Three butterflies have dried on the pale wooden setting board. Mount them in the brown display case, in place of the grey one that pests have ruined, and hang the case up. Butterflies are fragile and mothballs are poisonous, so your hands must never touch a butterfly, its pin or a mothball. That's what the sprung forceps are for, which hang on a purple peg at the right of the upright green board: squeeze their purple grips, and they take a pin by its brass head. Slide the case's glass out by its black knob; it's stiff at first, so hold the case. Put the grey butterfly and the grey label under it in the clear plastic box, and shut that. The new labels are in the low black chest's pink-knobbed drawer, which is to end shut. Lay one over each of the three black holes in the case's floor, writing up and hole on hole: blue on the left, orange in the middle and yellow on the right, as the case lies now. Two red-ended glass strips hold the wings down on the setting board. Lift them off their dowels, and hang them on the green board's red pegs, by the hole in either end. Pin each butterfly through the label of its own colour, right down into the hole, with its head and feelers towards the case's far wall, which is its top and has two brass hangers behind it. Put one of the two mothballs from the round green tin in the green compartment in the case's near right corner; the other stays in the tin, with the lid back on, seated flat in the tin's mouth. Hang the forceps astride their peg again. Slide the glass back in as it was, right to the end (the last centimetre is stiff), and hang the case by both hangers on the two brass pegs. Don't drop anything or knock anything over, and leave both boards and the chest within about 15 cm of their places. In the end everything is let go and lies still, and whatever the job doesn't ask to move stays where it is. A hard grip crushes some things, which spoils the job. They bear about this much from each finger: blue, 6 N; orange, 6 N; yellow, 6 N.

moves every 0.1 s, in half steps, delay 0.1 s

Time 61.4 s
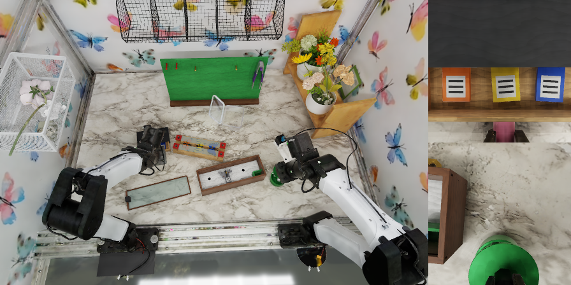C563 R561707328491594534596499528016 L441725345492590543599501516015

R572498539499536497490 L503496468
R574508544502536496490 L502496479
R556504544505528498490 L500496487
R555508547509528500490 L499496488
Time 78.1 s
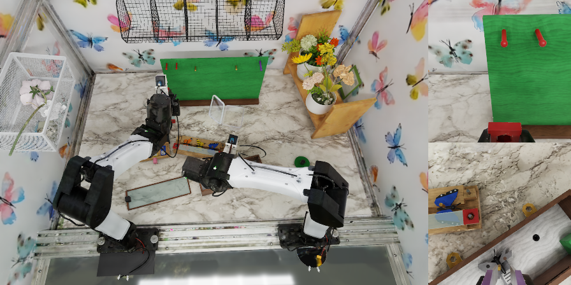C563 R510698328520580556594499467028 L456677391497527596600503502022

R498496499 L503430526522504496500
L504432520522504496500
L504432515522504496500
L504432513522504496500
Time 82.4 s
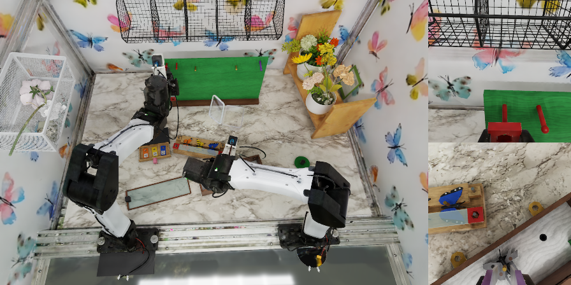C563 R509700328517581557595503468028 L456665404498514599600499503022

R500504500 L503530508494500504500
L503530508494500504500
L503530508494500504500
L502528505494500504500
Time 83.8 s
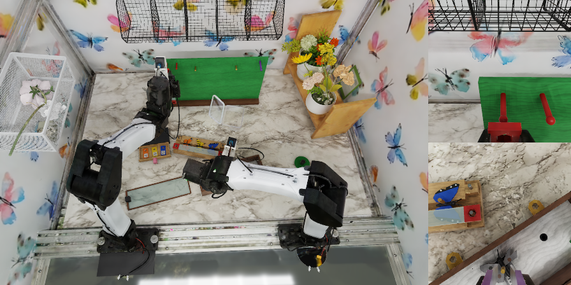C563 R509703328518581556595501468028 L457670406498518598600501502022

R498504499 L499494515
L498496517
L498498517
L499498515
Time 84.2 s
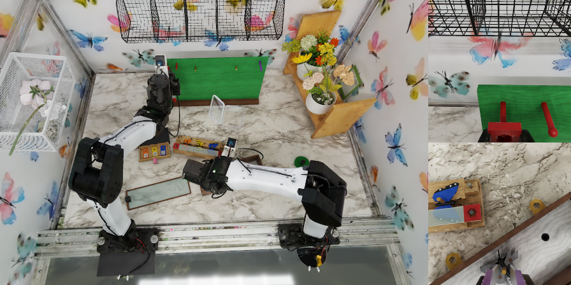C563 R509704328518581556594501467028 L457670409497517598600501503022

L499498515
L499498515
L499498511
L498500508
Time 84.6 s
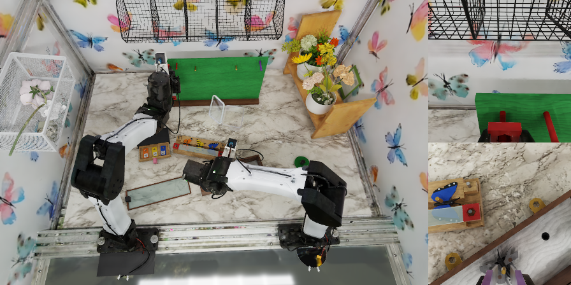C563 R509704328518581556594502467028 L457669410497517598600501503022

hold
hold
hold
hold
R501498503501500498490 L499500502500500500514
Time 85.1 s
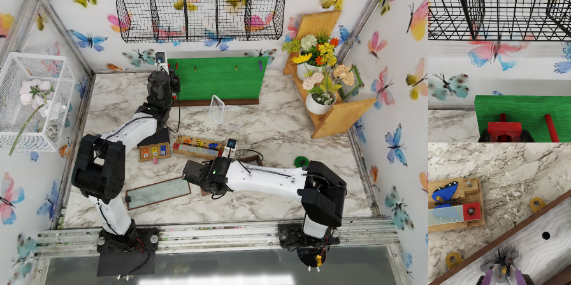C563 R509704328518581556594502467028 L457669411497517598600501502022

R501498503501500498490 L499500502500500500508
R502490501501500498494 L503502486
R500480500 L505504471
R502470501 L506504447
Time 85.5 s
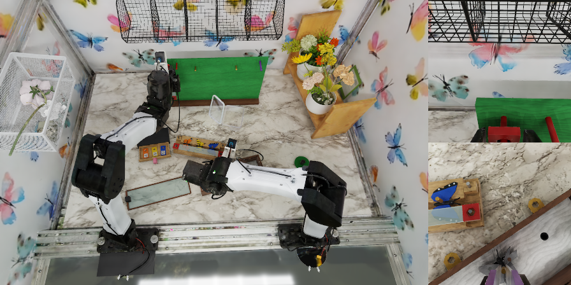C563 R509704328519580557594501467022 L456670411497517598600501503030

R500462500 L504502426
R500454500500500500506 L504484412503500495500
R502452501 L505468409504498491500
R502440501 L504478417496496478500
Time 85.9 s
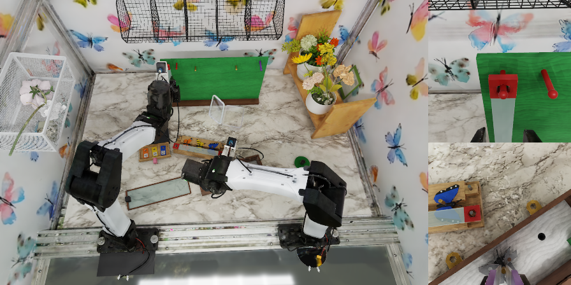C563 R509700328519580556594501467022 L457673400499522598600502501030

R503428499 L505500422484494470500
R504414500 L502528434472492462500
R508406502503498504500 L499548439462488459500
R517408520505496503500 L499560444459486457500
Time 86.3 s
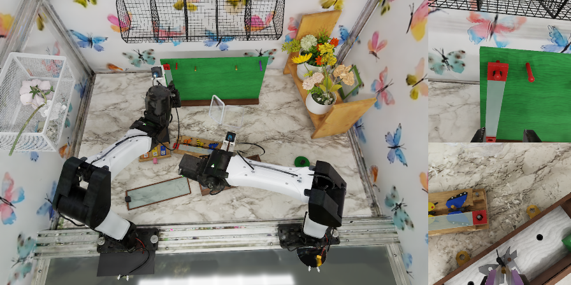C563 R508690328518580557594502467022 L458673391500531595599485505030

R526412538508494502500 L500560446457486456500
R530430564510492498500 L505544451463486457500
R532446583513490493500 L506526456469486460500
R524458586513488493500 L506514461474486462500
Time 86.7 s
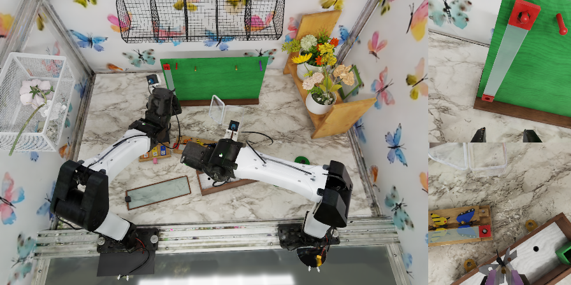C563 R512683337519578560595500469022 L458682386500549587594470516030

R512466589515486496500 L507510463476486468500
R504472594516488499500 L507510463477486470500
R504478600516488499500 L505512462477486470500
R501482579514490498500 L505508467482490478500
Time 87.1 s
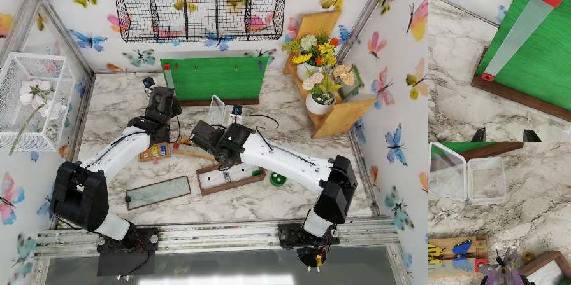C563 R515681348519575564596499472022 L459684384502557582589462525030

R498492580513490497500 L503512468482488478500
R497502586513490497500 L502510470479486479500
R498510597513490497500 L500512469479484476500
R499508582511492501500 L500510473481486479500
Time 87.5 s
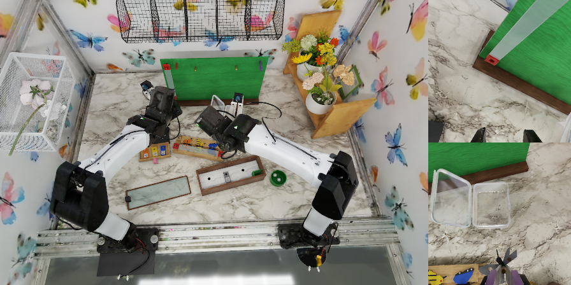C563 R517681360519571568597499475022 L459685381503564577583456533030

R496508583513492502500 L502520470478486482500
R493508586512490504500 L501526467476484481500
R492512597514488503500 L501528467472482479500
R493512577509490504500 L501528471476486486500
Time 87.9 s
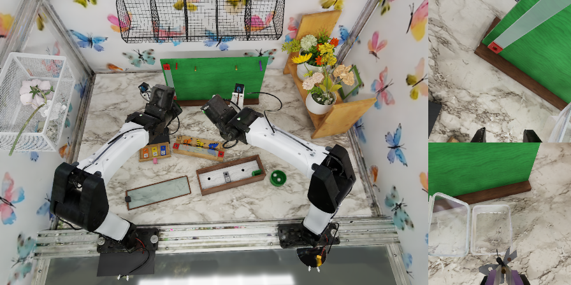C563 R519683372519567572597498476022 L460686378505570571577451542030

R490512578511488505500 L499538466470482483500
R486512582512486508500 L499544462463478479500
R486512578512486508500 L498548454456472476500
R488514568510488507500 L497550452452470476500
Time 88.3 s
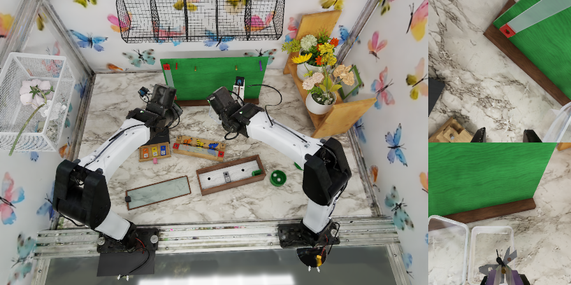C563 R520686382518564575598497479022 L461690376507578562568451554030

R486506546507488508500 L496554445449468477500
R480498530506490510500 L496556442448468478500
R481494520504492509500 L497556438447466480500
R485496517504492509500 L496554437445466481500
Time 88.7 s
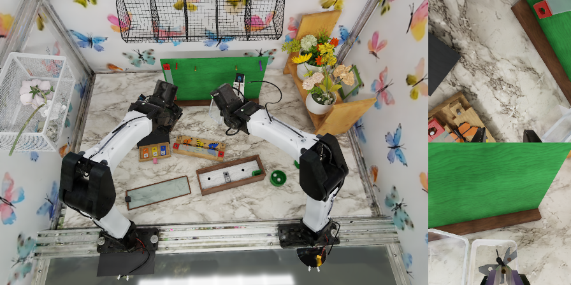C563 R520687386517563576598498481022 L462697371510590543553458574030

R486498515503494508500 L495552435444466483500
R486498515503494508500 L494550432443466485500
R489496513503496508500 L495538439455474491500
R493496510502498505500 L496536440457476492500
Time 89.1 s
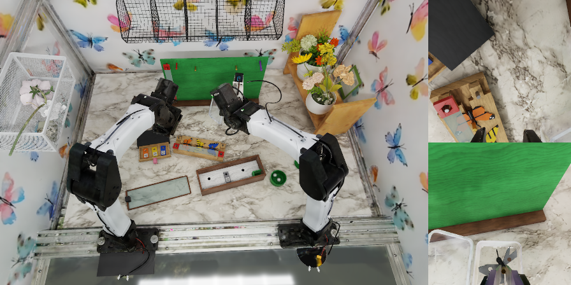C563 R519687387514562577598500483022 L462702367513595527540470586030

R496496507 L496532442459476493500
R498498504 L495530448459478493500
R498498504 L492530449460480495500
R499494502 L494526450463482497500
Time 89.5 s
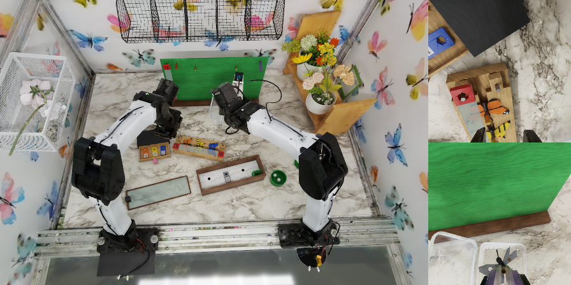C563 R519688387512563577599501483022 L463705363516598515532481593030

R499494502 L494522450465482498500
R499494502 L496520451467484499500
R499494502 L492520453469484500500
R499494502 L492520453469486500500
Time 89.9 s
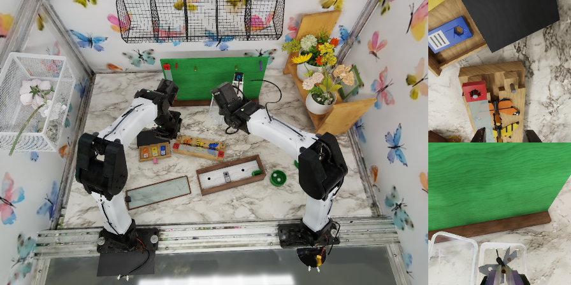C563 R518688387512562577599501483022 L463707361517598506526489596030

L490516457472488502500
L491512464479490503500
L490508466482492504500
R504502497 L489508468484494505500
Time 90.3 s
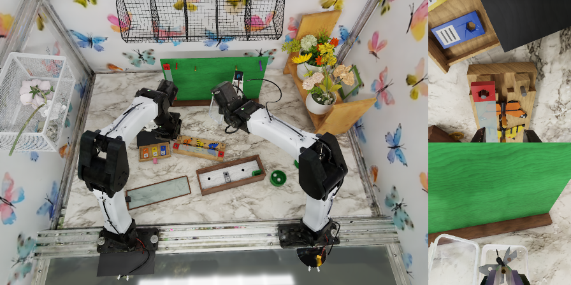C563 R518687388512562578599502483022 L463708360519598502523493597030

R504502497 L491508469484494505500
L490508470487496504500
R504502497 L491508473487496504500
L495506479491498504500
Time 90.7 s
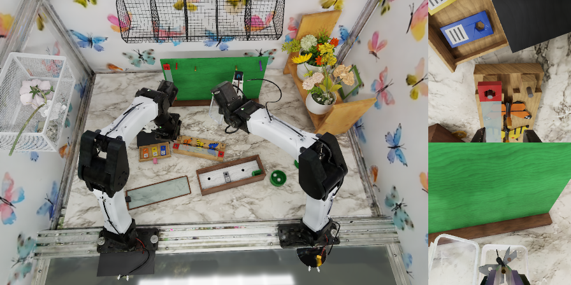C563 R518687388512562577599502483022 L463708358518598499522497598030

L496506485494498504500
L497504492
L498504495
L500504496
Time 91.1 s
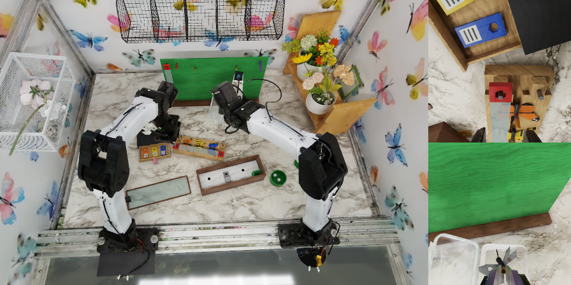C563 R518687388512562577599502483022 L462708357517599497520500598030

L501504498
L499504497
hold
hold
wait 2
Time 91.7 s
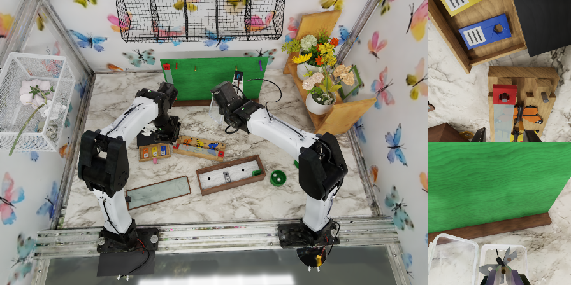C563 R519687387513562577599501483022 L462709356517599496520501598030

hold
R497508496505498498500 L503512504
R495512493510498498500 L504524504503502499500
R493520492521498497500 L504536504
R489510495531498500500 L504542506
R479498496539498502500 L504538509
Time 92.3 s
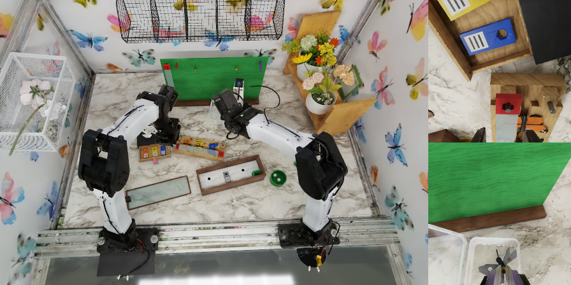C563 R521698384517560579598495483022 L462714355516599495520502598030

R475482501547498505500 L504530511
R475470505550498507500 L504524511
R477472506550498507500 L504520509
R479474507547498508500 L504514506
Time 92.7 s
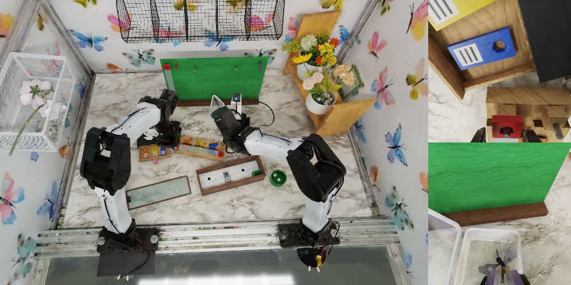C563 R521702382517547586599495484022 L462718356517599496520501598030

R477480506546498507500 L504508506
R477492506538498505500 L502504505
R479506505530498504500 L503502504
R481498506522498504500
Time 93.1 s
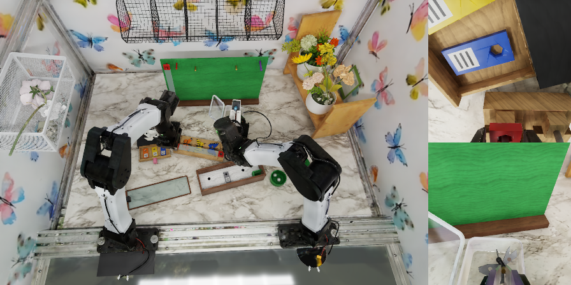C563 R520704382517533593599497483022 L462719356517599496520500598030

R483496507517498506500
R485496508513498506500
R486506506508496506500
R487512503503496504500
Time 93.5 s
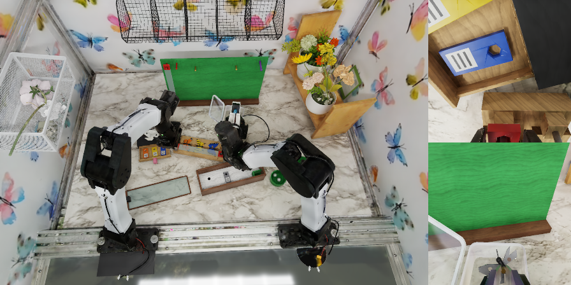C563 R519704383517527595598500483022 L462719356517599496520500598030

R488518501
R487520503
R487522503
R488518501
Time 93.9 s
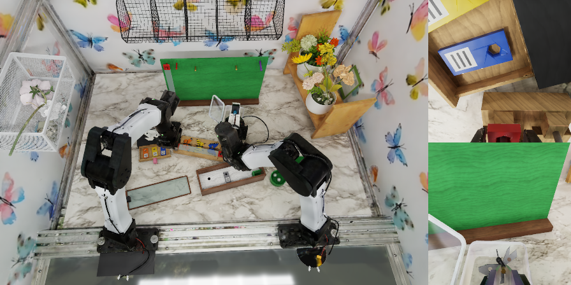C563 R519706383517528595598500483022 L462719356517599496521500598030

R490512502
R488506501503496504500
R488504501
R488506501
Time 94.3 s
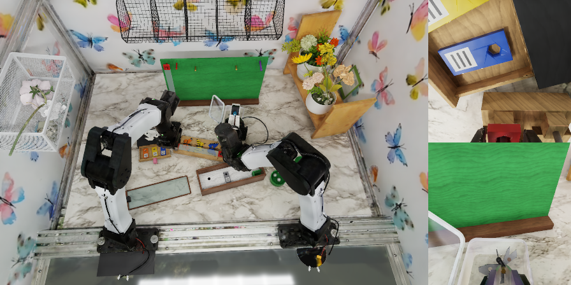C563 R519706383517527595598500483022 L462719356517599496521500598030

R490508502
R490506502
R491504500
R491500500
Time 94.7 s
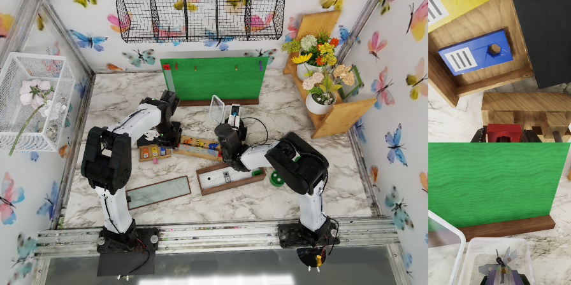C563 R519707384516527595598501483022 L462719356517599496521500598030

R494500499
R494500499
R496502498
hold
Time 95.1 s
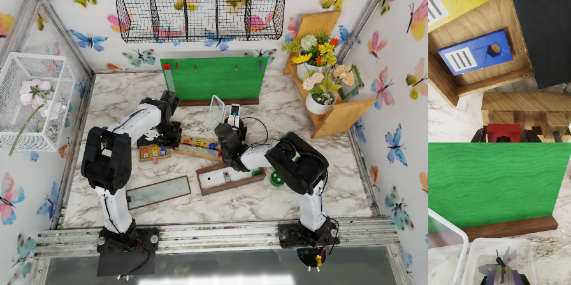C563 R518707384515527595599502484022 L462719356517599496521500598030

hold
hold
hold
L500500500500500500486
L500500500500500500486
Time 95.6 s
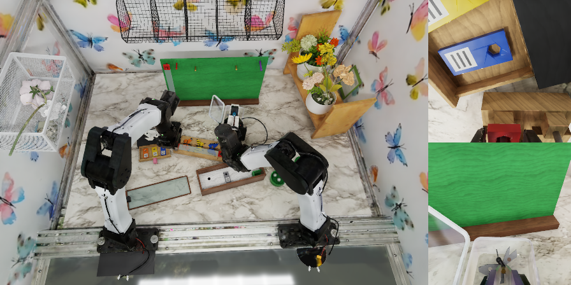C563 R518707384515527595599501484022 L462719356517599496521500598023

L498488499499500502493
L499476497499500502495
L498458499500502500495
L499440502502502501495
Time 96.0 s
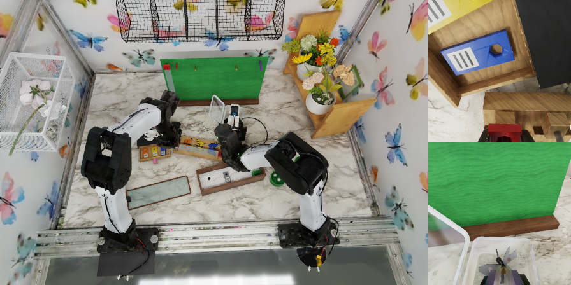C563 R518707383515527595599501484022 L462717356516599495521501598022

L501420503503502499505
L499406502504502500500
L496406504516508508500
L489408508528512516500
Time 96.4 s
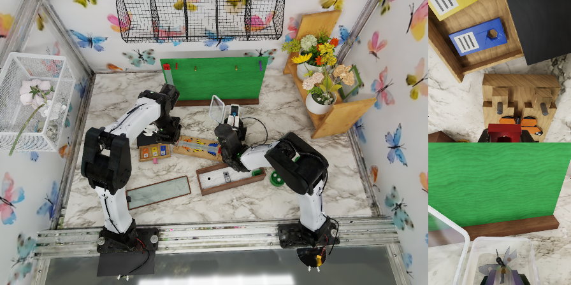C563 R518707383515527595599501484022 L462710358515599496521501598022

L488416514538520521500
L487420527545524522500
L484424537550526521500
L481428542550528521500
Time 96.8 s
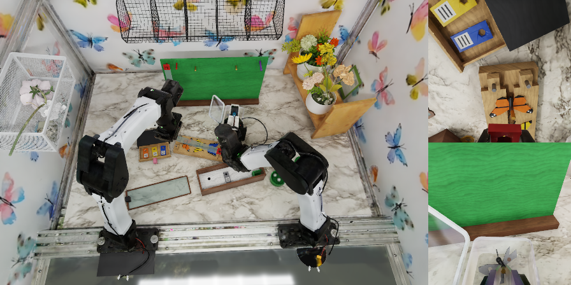C563 R518707383515527595599501484022 L461701359504599513534486593022

L483428543551530519500
L486426546552532517500
L488422550554534513500
L490416551556534513500
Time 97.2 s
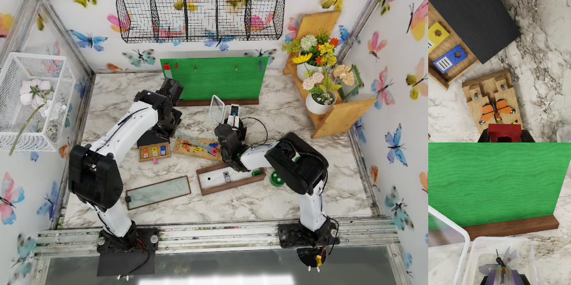C563 R518707383515527595599501484022 L460695363499596529547475584022

L490412555556534513500
L489408557558532513500
L494406557560532514500
L500406554562530515500
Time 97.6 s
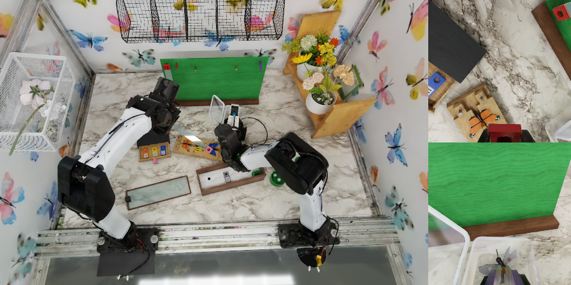C563 R518707383515527595599501484022 L458687368500587550564461566022

L504404554563528518500
L504400555564526519500
L507402557565524522500
L508402555565522522500
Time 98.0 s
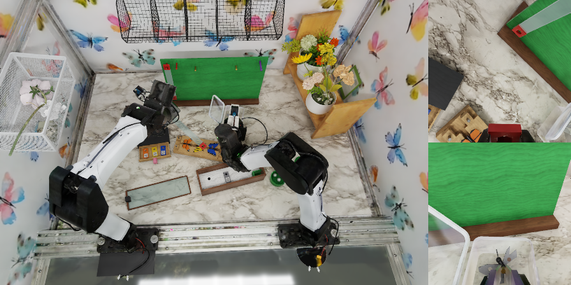C563 R518707383515527595599501484022 L458682373500574567576457548022

L510402552564522523500
L511402550565522526500
L512402547563520530500
L514404543563518531500
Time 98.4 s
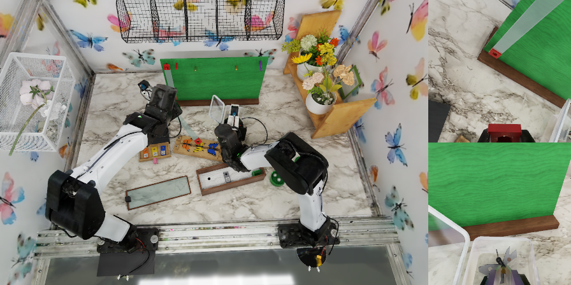C563 R518707383515527595599501484022 L460680377500562578586460532022

L517406542562518533500
L514408538559516534500
L514412538558514536500
L515416537557514538500
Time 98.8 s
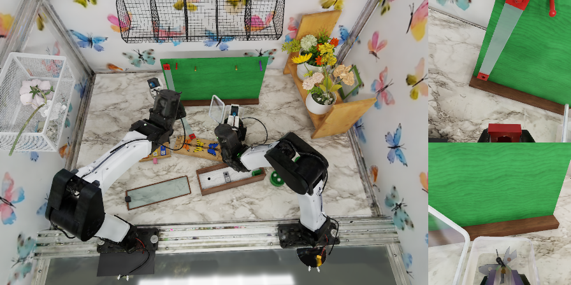C563 R518707383515527595599501484022 L462677381499547588595473515022

L517428538554512540500
L518440540550510543500
L512444547544506533500
L508442547538504523500
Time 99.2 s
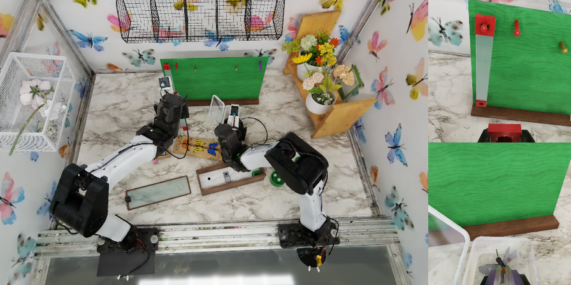C563 R518707383515527595599501484022 L465677386498532595600495504022

L501438543534502513500
L502434537532502507500
L499434533530500502500
L497432532528500498500
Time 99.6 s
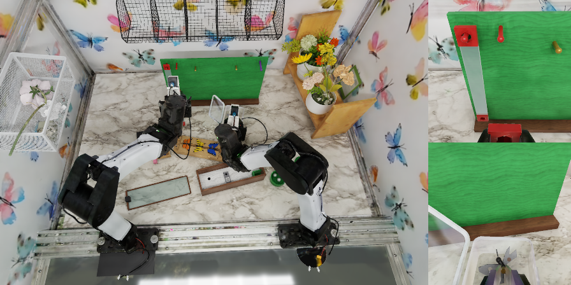C563 R518707383515527595599501484022 L467677389498528596600503501022

L495432533525498495500
L496430534523498494500
L498430535522498491500
L499432529522500491500
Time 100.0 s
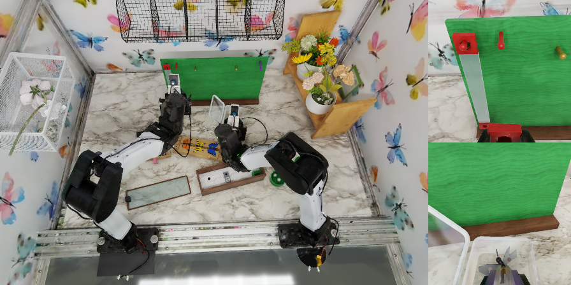C563 R518707383515527595599501484022 L466677392497526596600504502022

L498436521521500490500
L498440517520500492500
L501438516520502492500
L501438516520502492500
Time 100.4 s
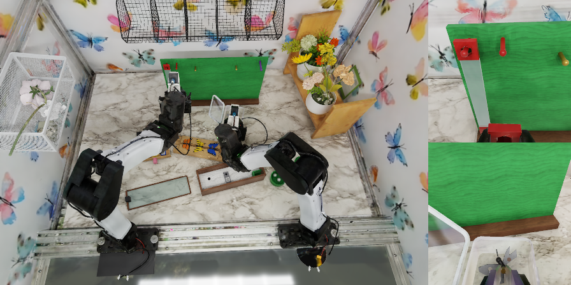C563 R518707383515527595599501484022 L466677393497526596600504502022

L501438516520502492500
L503444513520500492500
L503458508514500494500
L503474504509500496500
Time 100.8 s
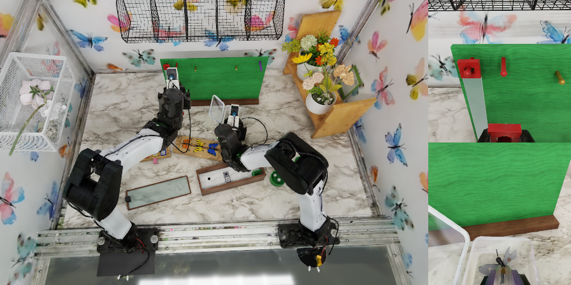C563 R518707383515527595599501484022 L466671395497520598600501502022

L500486500
L501494498
hold
hold
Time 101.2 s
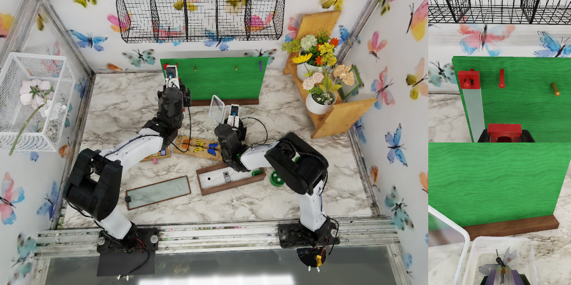C563 R518707383515527595599501484022 L466669395498518598600500502022

hold
L499500506
L500500518
L499498529
L497506537499502502500
L498520530496502504500
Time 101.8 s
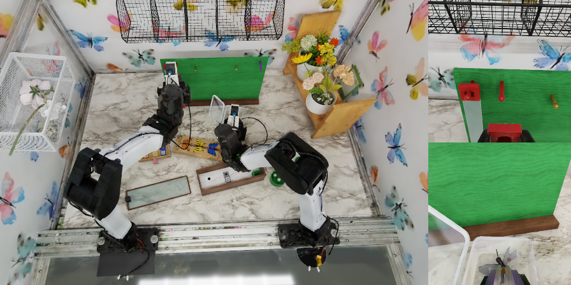C563 R518707383515527595599501484022 L466665398497515599600499503022

L500526527494502504500
L502520523495502502500
L502516523
L501518521
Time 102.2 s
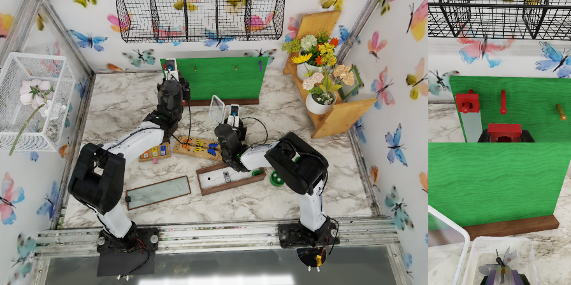C563 R518707383515527595599501484022 L466666402497515599600499503022

L501522521494502504500
L500524522494502504500
L501526521494502504500
L499526515494502504500
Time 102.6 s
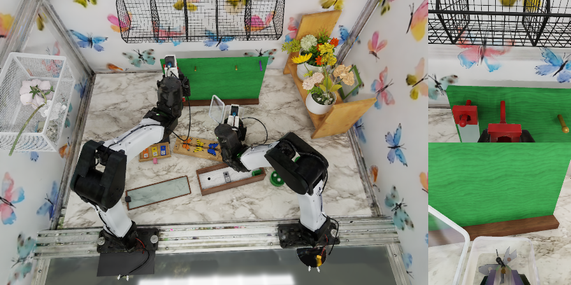C563 R518707383515527595599501484022 L465666405498514599600499502022

L500526509494500504500
L502522505494500504500
L502522505494500504500
L502522505494500504500
L502524505494502504500
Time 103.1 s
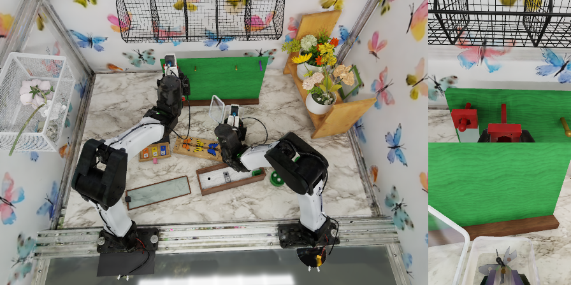C563 R518707383515527595599501484022 L465666405498514599600499502022

L502522505494502504500
L501518503495500502500
L500510500
hold
